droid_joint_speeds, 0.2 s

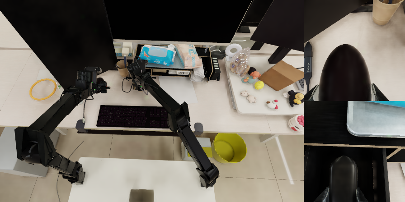R joints 36 151 145 -45 26 28, 556 24 162, 70 -1 -72, -1 -100 1, 29. L joints -8 89 67 -21 -6 -5, 438 252 232, 70 -1 -71, -2 -100 -1, 58. Camera -89 -45 980, 50 1 -86, 2 -100 0

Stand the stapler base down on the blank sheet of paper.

[0.00, -0.01, -0.02, 0.01, 0.00, 0.00, 0.89, 0.00, 0.00, 0.00, 0.00, 0.00, 0.00, 0.61]
